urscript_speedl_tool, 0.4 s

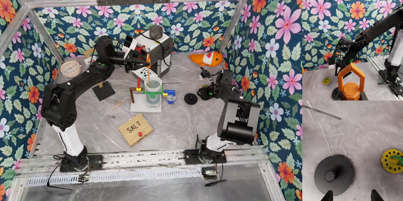R 281 784 541, -27 79 55, 91 2 42, 43. L -21 527 521, 98 0 -18, -18 0 -98, 16. Camera 875, -1 85 53, 100 1 0

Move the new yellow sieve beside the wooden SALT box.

speedl(in_tool([0.035, 0.044, -0.003, -0.36, -0.14, 0.56]), a=5) # right
rq_move(130) # right
speedl(in_tool([0.000, 0.000, 0.000, 0.00, 0.00, 0.00]), a=5) # left
rq_move(255) # left
